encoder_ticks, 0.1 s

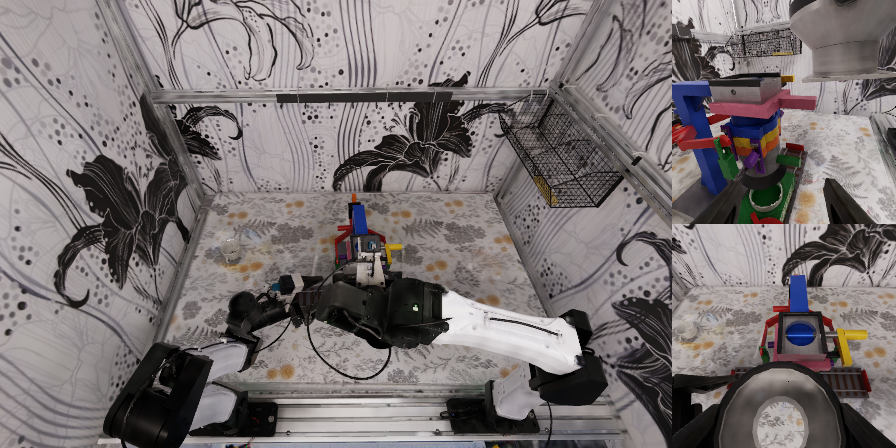R joints 78 94 101 -71 52 62, 207 7 328, 84 9 -54, 6 -100 -7, 84. L joints -18 74 10 70 49 -4, 233 92 213, 37 -93 5, -93 -38 -6, 59. Camera -129 58 897, 64 0 -77, -1 -100 -1
2932,3114,3193,1237,2644,2759,84,1847,2888,2162,2843,2608,2008,59

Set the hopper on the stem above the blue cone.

2900,3140,3199,1213,2686,2765,43,1836,2892,2125,2961,2549,1949,60
